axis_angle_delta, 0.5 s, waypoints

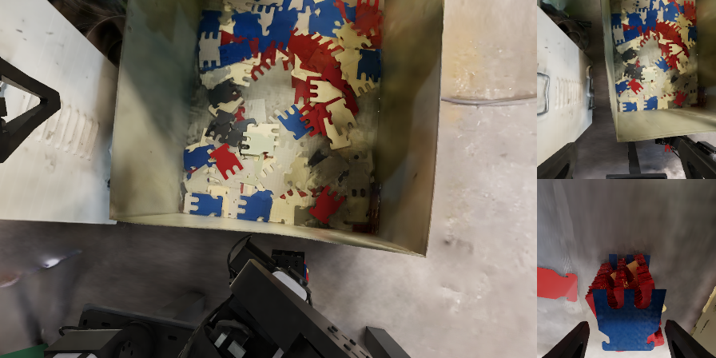R 112 3 86, 1 -2 -100, 99 10 0, 71. L 278 259 591, 45 -3 -89, 0 -100 3, 92. Camera 207 4 803, 16 11 -98, 16 -98 -8

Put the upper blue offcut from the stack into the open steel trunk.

right position: 0.1 0.2 -0.1; rotation: 0.95 -0.18 -0.26 0.7; gripper: 7.1
left position: 0.0 0.0 0.0
